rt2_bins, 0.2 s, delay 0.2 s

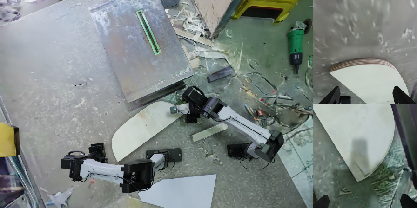R 242 113 114, -2 35 -94, 100 3 -1, 94. L 58 533 99, 11 -15 -98, 99 11 9, 72. Camera 192 263 1072, 10 -1 -100, -7 -100 0

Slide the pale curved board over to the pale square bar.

0 129 129 128 129 127 128 0 126 132 127 127 131 133 60
